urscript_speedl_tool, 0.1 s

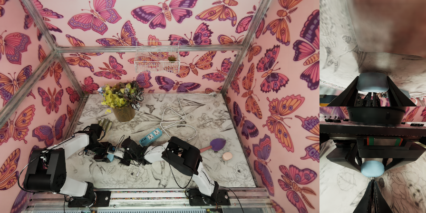R -256 856 323, -80 58 13, 12 -6 99, 7. L -303 868 329, 32 95 -4, 9 1 100, 58. Camera 888, -1 77 63, 100 1 0

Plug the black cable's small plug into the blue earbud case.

speedl(in_tool([0.031, -0.002, 0.012, 0.01, 0.10, -0.06]), a=5) # right
rq_move(255) # right
speedl(in_tool([-0.010, -0.002, 0.003, 0.00, -0.03, 0.02]), a=5) # left
rq_move(133) # left
